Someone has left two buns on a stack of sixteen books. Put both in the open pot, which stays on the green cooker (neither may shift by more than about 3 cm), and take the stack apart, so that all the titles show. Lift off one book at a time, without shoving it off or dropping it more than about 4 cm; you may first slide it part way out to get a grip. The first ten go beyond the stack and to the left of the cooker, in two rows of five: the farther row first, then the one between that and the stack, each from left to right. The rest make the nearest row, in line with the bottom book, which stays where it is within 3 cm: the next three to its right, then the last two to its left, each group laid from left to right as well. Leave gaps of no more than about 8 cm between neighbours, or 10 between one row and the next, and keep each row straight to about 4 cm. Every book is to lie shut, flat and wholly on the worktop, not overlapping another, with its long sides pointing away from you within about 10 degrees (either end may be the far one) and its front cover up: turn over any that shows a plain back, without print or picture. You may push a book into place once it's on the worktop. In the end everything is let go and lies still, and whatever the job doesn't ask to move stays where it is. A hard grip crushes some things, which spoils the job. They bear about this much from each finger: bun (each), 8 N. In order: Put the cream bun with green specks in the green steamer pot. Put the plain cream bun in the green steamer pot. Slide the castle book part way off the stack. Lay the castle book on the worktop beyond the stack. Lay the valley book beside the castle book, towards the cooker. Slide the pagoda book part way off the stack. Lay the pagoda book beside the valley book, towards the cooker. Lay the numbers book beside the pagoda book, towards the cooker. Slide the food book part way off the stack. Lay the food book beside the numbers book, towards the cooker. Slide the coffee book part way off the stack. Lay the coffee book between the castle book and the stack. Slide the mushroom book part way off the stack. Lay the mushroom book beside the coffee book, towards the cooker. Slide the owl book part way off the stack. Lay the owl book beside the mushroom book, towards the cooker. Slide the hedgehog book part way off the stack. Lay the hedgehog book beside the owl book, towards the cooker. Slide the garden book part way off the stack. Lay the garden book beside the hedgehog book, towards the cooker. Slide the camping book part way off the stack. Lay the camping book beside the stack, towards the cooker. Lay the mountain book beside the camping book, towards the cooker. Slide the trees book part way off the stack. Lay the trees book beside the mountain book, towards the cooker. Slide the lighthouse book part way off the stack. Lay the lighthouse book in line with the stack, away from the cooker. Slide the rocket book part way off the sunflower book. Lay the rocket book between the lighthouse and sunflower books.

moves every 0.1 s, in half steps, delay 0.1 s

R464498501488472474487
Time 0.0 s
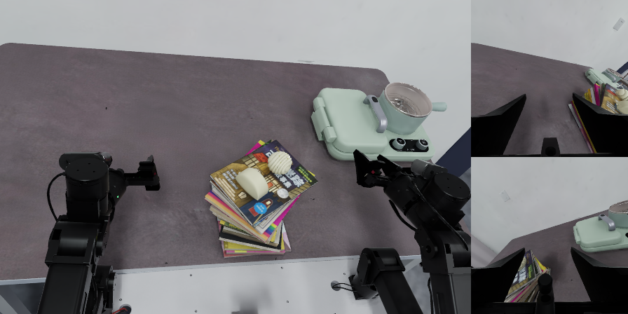C550 R597640379463517591588538529088 L475657372520534592595469490088

R427496499476444446487
R407500498474426431493
R411508497474422429500
R413516497478418432500
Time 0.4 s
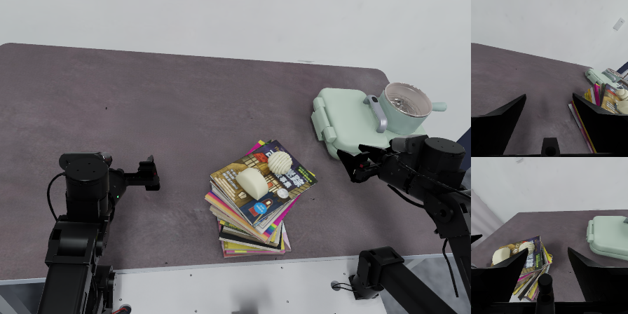C550 R586638379446540575584520550076 L475657372520534592595469490088

R414520495479416434500
R416528494483412437500
R420532494485410439500
R436532495487422450500
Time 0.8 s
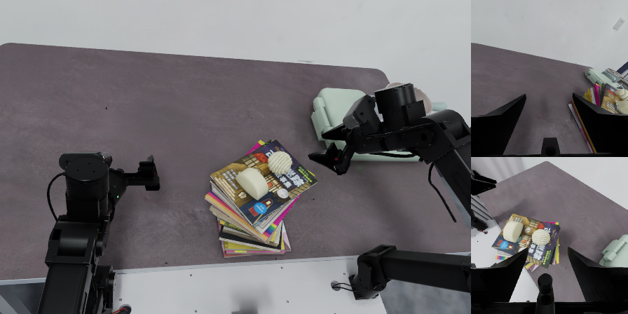C550 R568640380441573535551500586076 L475657372520534592595469490088

R451530493490434460500
R477516493493462477500
R495508493498484490500
R503500496
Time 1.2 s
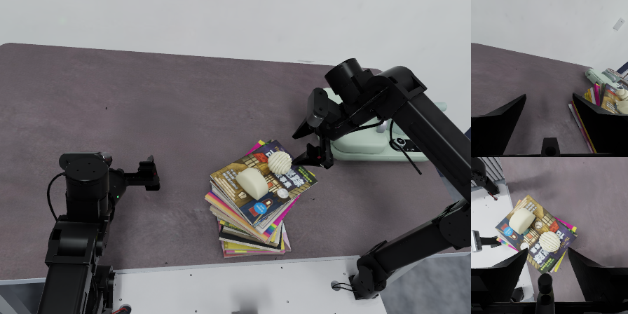C550 R557646380454589506511499599076 L475657372520534592595469490088

hold
hold
hold
hold
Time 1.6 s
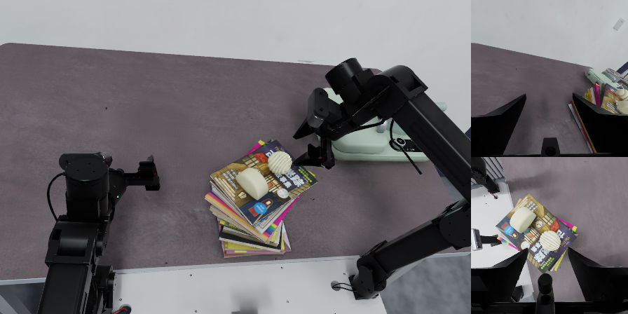C550 R558646380455589506510499599076 L475657372520534592595469490088

hold
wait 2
R496518501500520500500
R489534504500538500500
R486540510500550502500
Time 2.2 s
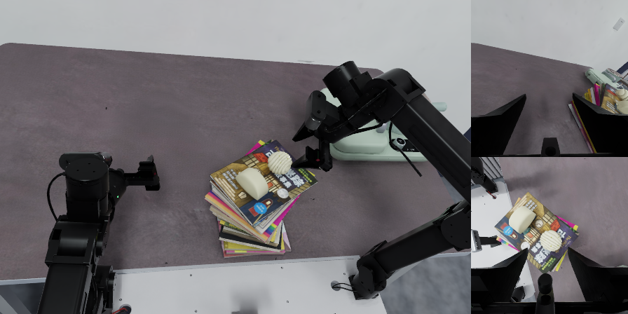C550 R557648379456590508516499599076 L475657372520534592595469490088

R484538516502554502500
R484538514502556502495
R484538514501556504495
R490528513501538504495
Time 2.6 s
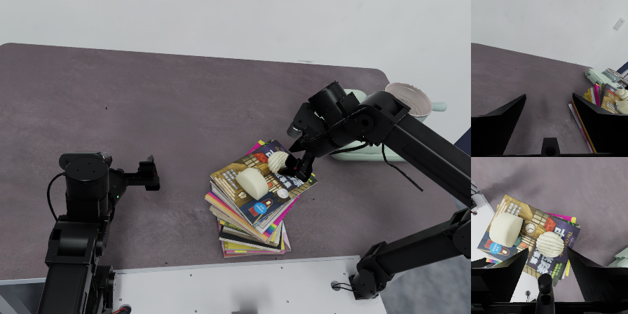C550 R554657380462590520545499589072 L475657372520534592595469490088

R496516512501520504495
R499506508502508502495
R499502506502504502495
R499500506502502502495
